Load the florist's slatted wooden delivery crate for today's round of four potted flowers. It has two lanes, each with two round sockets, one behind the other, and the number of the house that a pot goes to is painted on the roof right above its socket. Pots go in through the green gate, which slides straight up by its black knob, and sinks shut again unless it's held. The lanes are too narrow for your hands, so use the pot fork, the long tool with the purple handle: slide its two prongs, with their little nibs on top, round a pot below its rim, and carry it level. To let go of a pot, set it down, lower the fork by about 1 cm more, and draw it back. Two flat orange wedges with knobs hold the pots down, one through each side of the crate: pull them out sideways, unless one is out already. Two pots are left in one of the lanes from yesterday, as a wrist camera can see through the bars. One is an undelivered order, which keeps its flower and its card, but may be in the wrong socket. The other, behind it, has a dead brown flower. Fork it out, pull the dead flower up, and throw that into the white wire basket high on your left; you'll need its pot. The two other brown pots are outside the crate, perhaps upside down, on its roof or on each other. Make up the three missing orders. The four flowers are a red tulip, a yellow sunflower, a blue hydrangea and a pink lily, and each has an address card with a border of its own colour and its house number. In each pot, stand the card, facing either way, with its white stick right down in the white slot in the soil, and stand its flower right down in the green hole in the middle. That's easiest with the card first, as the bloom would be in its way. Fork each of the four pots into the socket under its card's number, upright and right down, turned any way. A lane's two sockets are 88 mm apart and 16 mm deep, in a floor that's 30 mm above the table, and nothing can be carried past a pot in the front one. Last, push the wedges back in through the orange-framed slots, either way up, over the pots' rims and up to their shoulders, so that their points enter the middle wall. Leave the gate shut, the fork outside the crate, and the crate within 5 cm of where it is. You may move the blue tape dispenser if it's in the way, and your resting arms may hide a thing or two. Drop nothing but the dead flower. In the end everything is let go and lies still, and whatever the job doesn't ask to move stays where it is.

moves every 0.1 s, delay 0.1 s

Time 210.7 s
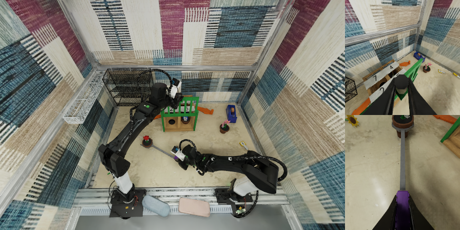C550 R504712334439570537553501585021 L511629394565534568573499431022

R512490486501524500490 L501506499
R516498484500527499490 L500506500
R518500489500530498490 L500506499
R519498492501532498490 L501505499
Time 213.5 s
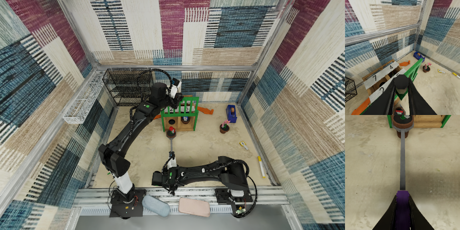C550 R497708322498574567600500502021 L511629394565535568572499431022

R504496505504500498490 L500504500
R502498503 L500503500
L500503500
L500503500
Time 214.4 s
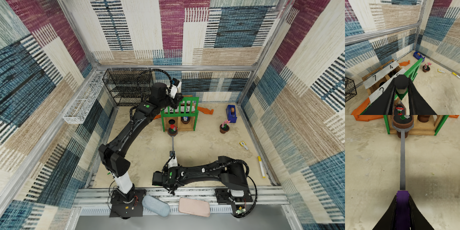C550 R498707324500572570600499502021 L511629394565535567572499431022

L500502500
hold
L500502500
hold
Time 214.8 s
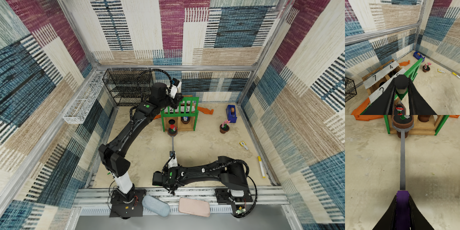C550 R498707324500572570600498502021 L511630394565535567572498431022

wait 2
R498497503
R495495507
R494492511
R491490512500501503490
R490490508500500503490
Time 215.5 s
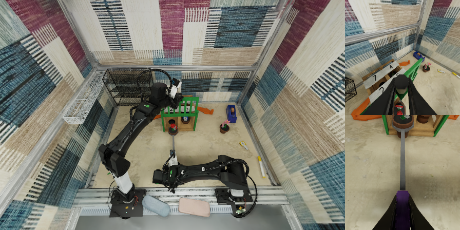C550 R499707327502571570600496501021 L511630394565535567572498431022

R490492503500499503490
R491494500
R492495500499500503490
R492495500499500503490
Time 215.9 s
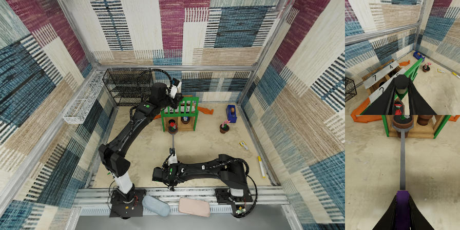C550 R499706328501571570600497502021 L511630394565535567572498431022

R492494500500500503490
R493496499
R496498499
R496501505499499501490
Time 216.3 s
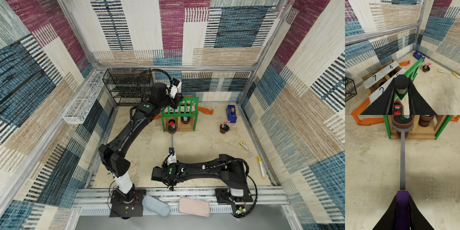C550 R497704328500571570600499501021 L511630394565535567572498431022

R494502511
R495502515
R495502516
R495504514
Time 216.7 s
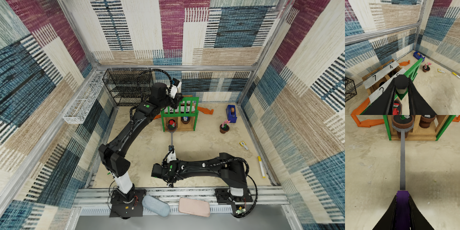C550 R496704332500571570600500501021 L511630394565535567572498431022

R495504513
R495505514499499501490
R495505515
R495505515
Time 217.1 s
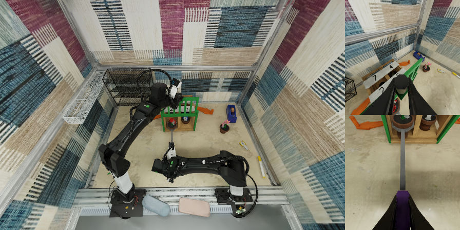C550 R496704337499572570600500501021 L511630394565535567572498431022

R495506515
R494507515
R494507515
R493506516500498501490
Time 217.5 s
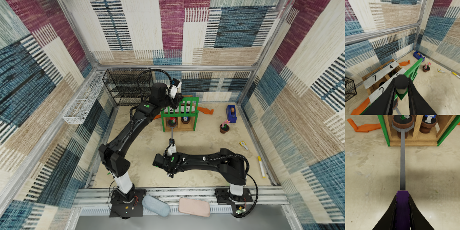C550 R497704342500572570600500500021 L511630394565535567572498431022

R492505517
R490503518501498503490
R488502519501498503490
R489502519501498503490
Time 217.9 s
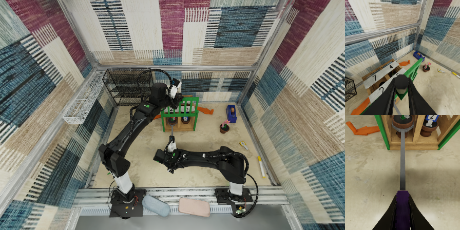C550 R497704347499571570600501501021 L511630394565535567572498431022

R489503519500498503490
R491504519500498502490
R491503521501498503490
R490503521501498503490
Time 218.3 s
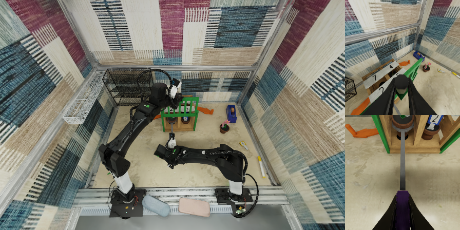C550 R497705353499571570600501501021 L511630394565535567572498431022

R490502522502498503490
R489502523502498504490
R489501524502498504490
R488501525501498504490
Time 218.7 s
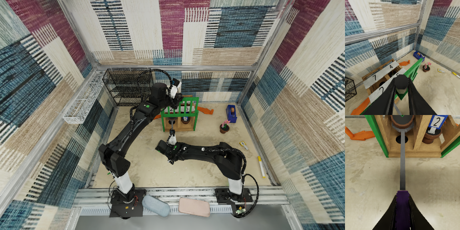C550 R497705359499571570600500501021 L511630394565535567572498431022

R488501525501498504490
R488502525501498504490
R489503524501498504490
R489503518501498504490
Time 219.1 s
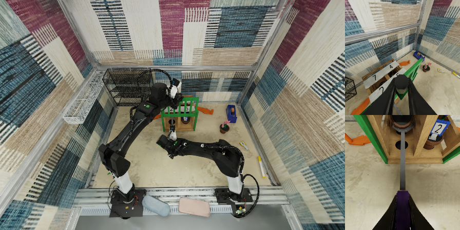C550 R497705366499571570600501501021 L511630394565535567572498431022

R488502517502498504490
R488500516502498505490
R487500517502498505490
R489501515501498505490
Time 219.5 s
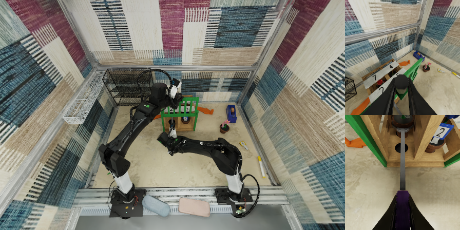C550 R497705370498570571600501502021 L511630394565535567572498431022

R490503513501499504490
R492504511500499503490
R492505511
R494505511500500503490
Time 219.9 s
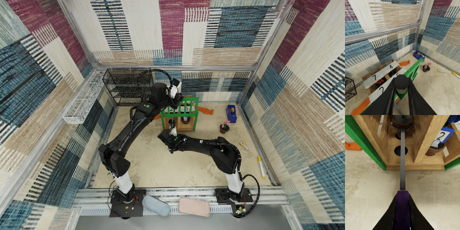C550 R498706373499570571600501501021 L511630394565535567572498431022

R494505508
R493504506501500503490
R493504505501500503490
R493504505501500503490
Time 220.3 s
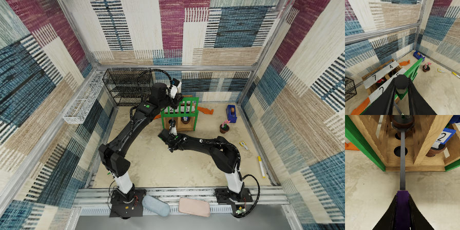C550 R498706374499571571600500501021 L511630394565535567572498431022

R493504505501500503490
R493503505501500503490
R493502505501500503490
R494499503501500503490
R495498502501499503490
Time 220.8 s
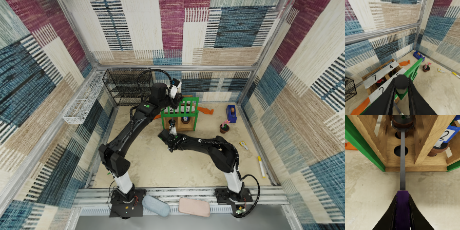C550 R497707375499570571600501501021 L511630394565535567572498431022

R497498501
hold
hold
R501501498
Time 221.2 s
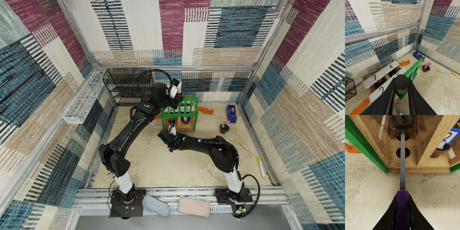C550 R496707376497570572600504501021 L511630394565535567572498431022

R502501498
R502500498
R502500498
R502500499
R502500499
R502500499
R502500499
R502505498499501499490
R502509498498501498490
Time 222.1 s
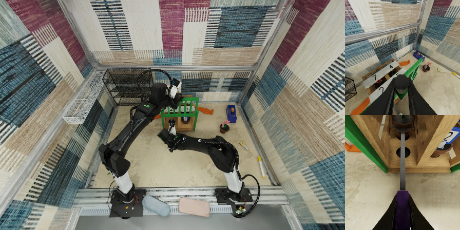C550 R496707375497570571600503502021 L511630394565535567572498431022

R502508499
R502512498498500497490
R502514498498500497490
R502514498498500497490
R502517498497501496490
R502519498497501496490
R502519499497500496490
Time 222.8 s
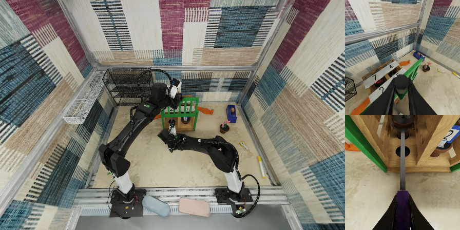C550 R496709375497571571600502502021 L511630394565535567572498431022

R501516499497500497490
R501514499498500497490
R501514499498501497490
R502513499498501497490
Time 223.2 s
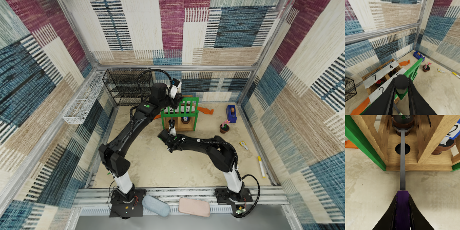C550 R496710375498571570600501502021 L511630394565535567572498431022

R502512499498501497490
R501511499
R501510499
R501510500
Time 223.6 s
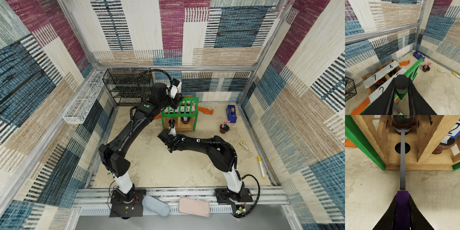C550 R496711375498572570600500502021 L511630394565535567572498431022

R501508500
R501505500
hold
hold
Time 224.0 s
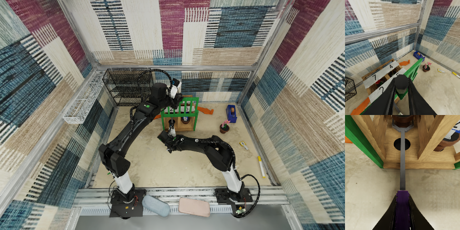C550 R497714375500573569600498502021 L511630394565535567572498431022

hold
hold
hold
hold
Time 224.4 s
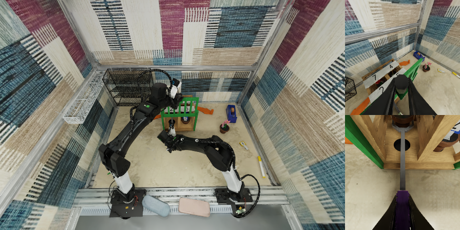C550 R497713375500572569600498501021 L511630394565536567572498431022

R500504491
R500507482500501500490
R501508473
R503509467
R505505465
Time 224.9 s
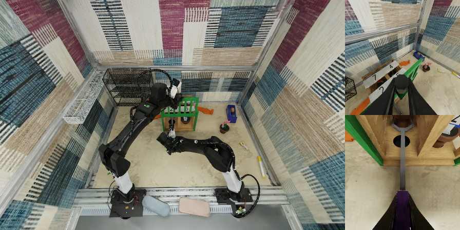C550 R496716370502572570600497500021 L511630394565536567572498431022

R507500465499501500490
R508498460
R509497456
R510496452
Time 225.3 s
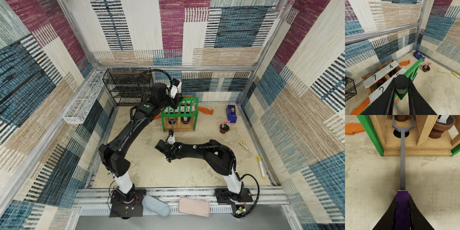C550 R496716360502571571600497499021 L511630394565536567572498431022

R510494450
R511493452
R511492454
R511490458
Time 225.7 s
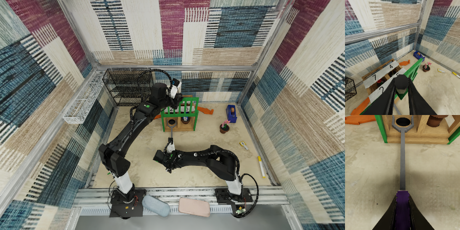C550 R495716346501572569600498501021 L511630394565536567572498431022

R510488461
R512489463
R513489464
R515489465501501499490
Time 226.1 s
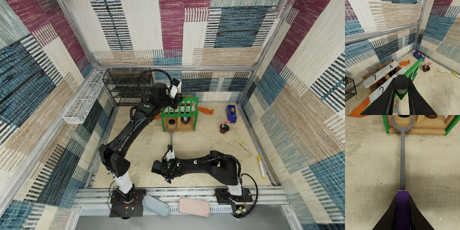C550 R495715334501572569600497501021 L511630394565536567572498431022

R517490465501500498490
R530482471
R542476477501501497490
R552470486501502497490
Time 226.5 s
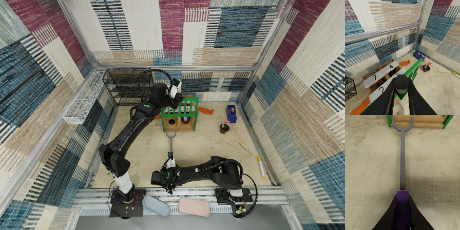C550 R498713323500573569600498502021 L511630394565536567572498431022

R553468490501502498490
R553471491501501497490
R553478492501499500490
R553483493501498504490
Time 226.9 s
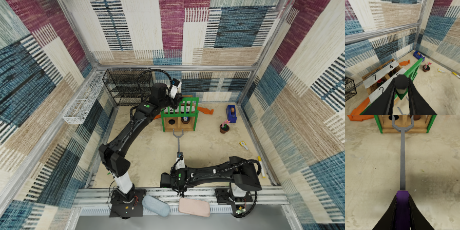C550 R511703320499573569600501500021 L511630394565536567572498431022

R547501498501498502490
R534514502501499500490
R521524505501499497490
R516525505501499496490
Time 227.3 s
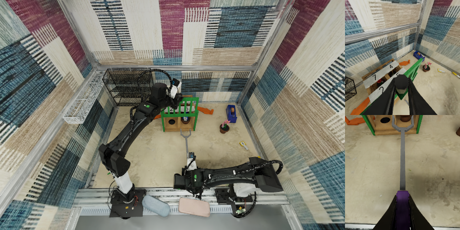C550 R523705319497573569600504501021 L511630394565536567572498431022

R513520505501499497490
R510514503501499497490
R508513503501499496490
R508513504501499496490
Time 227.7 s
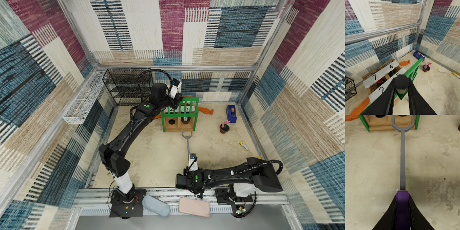C550 R524709320496572569600504500021 L511630394565536567572498431022

R509514505501499495490
R511514505501499494490
R510513504501499494490
R510514504501499494490
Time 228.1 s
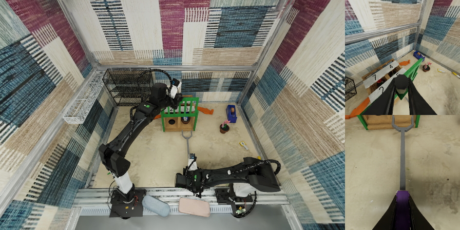C550 R524712322498572569600504500021 L511630394565536567572498431022

R510512503501499494490
R510509502501498495490
R510506501501498495490
R511505501501498495490
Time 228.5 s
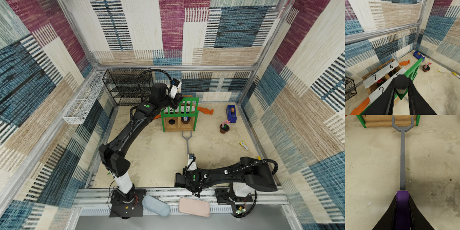C550 R523714322498572569600503500021 L511630394565536567572498431022

R511504501501499495490
R511504501501499495490
R510503501501499496490
R507502501500499497490
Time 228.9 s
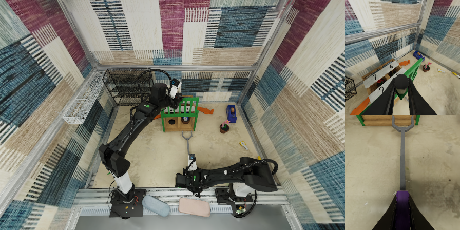C550 R525715322500572569600500501021 L511630394565536567572498431022

R504500501
R501498500
R500498500
R500498499
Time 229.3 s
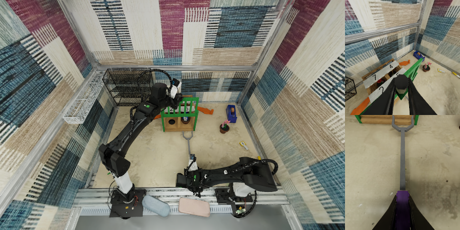C550 R526716323501572569600498501021 L511630394565536567572498431022

R500498499
hold
hold
hold
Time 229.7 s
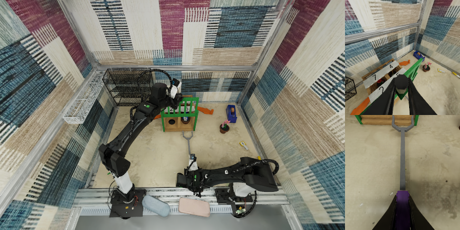C550 R526715323500572569600498501021 L511630394565536567572498431022

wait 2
R497498503
R495497507
R493495509
R490493510
R486491510500501502490
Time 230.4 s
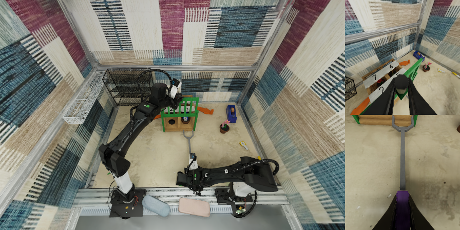C550 R527715325502572569600496500021 L511630394565536567572498431022

R484491510500501503490
R487494507
R492499504
R494501502
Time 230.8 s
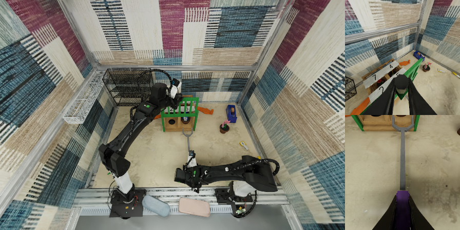C550 R525712327501572570600499499021 L511630394565536567572498431022

R494501502
R494501502
R494501501
R495501500
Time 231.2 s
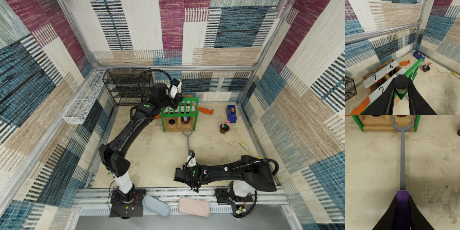C550 R524712327502572570600498499021 L511630394565536567572498431022

R496501500
R495501505
R493502510499498502490
R494503513
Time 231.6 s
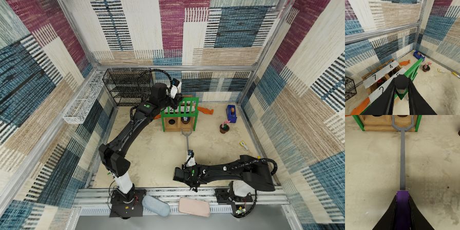C550 R523712329502572570600498499021 L511630394565536567572498431022

R495503513
R496504512
R497505511
R498506511499499499490
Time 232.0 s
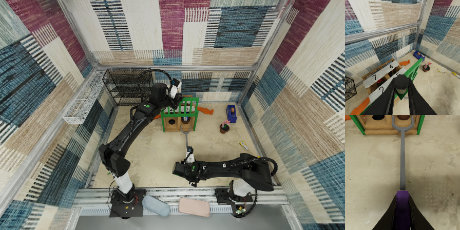C550 R522712334500572570600500500021 L511630394565536567572498431022

R498507512
R497506513
R495503514
R492500515499498503490
